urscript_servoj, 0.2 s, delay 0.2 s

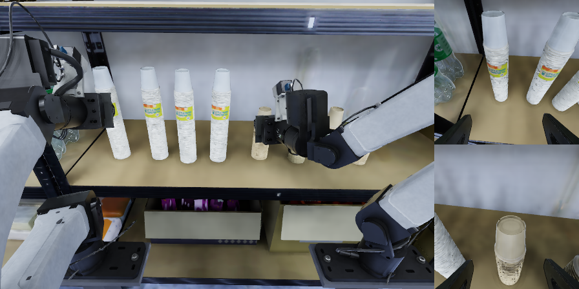R joints 39 70 17 38 28 7, 311 -115 146, 95 18 -24, 19 -98 0, 78. L joints 18 18 32 -37 13 5, 213 300 221, 92 7 -39, 8 -100 0, 78. Camera -252 26 430, 84 0 -53, 1 -100 1
servoj([0.6852, 1.2190, 0.2906, 0.6548, 0.4800, 0.1237]) # right
rq_move(40) # right
servoj([0.3135, 0.3140, 0.5517, -0.6427, 0.2195, 0.0878]) # left
rq_move(39) # left

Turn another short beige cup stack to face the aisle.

servoj([0.5337, 1.4875, 0.4306, 0.7646, 0.2537, 0.0930]) # right
rq_move(55) # right
rq_move(38) # left
